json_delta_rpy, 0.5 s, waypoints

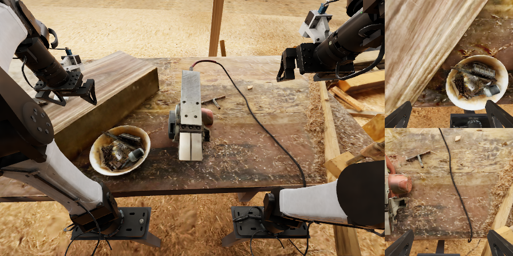R 276 -275 318, 49 0 -87, 0 -100 0, 95. L 297 349 214, 14 0 -99, 2 -100 1, 94. Camera -85 1 561, 63 -1 -78, -1 -100 1

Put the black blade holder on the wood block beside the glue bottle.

{"right": {"position": {"x": 0.0, "y": 0.1, "z": 0.1}}, "left": {"position": {"x": -20.7, "y": -116.0, "z": -103.8}, "rotation": {"roll": 0.1, "pitch": 6.6, "yaw": -19.1}, "grip": 1.00}}
